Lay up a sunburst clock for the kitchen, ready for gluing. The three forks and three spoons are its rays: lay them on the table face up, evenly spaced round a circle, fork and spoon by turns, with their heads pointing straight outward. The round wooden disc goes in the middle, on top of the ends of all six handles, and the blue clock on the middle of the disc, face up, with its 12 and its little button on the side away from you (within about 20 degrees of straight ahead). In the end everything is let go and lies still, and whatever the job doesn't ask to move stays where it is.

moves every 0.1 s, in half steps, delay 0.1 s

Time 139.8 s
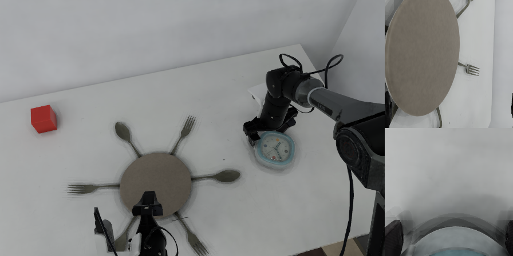C558 R549691361500600498594501533076 L479669306493550586496414550089

R515498473500552502500
R514500470500550502500
R512500470500550500500
R510502469500550500500
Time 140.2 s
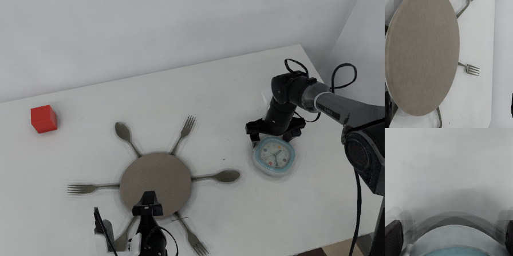C558 R551691357500600498600500505076 L479669306493550586496414550089

R506502468500550500500
R504502468500550500500
R500502467500550500500
R498502467500548500500
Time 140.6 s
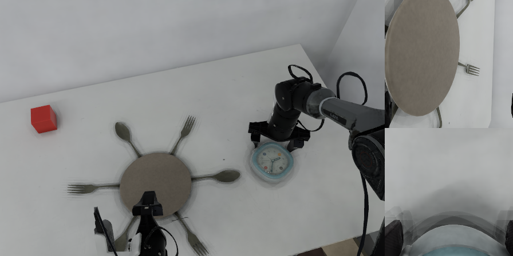C558 R552691353500600498597500475076 L479669306493550586496414550089

R496502468500548502500
R496504468498548501500
R496504476498532500500
R496504483498516500500
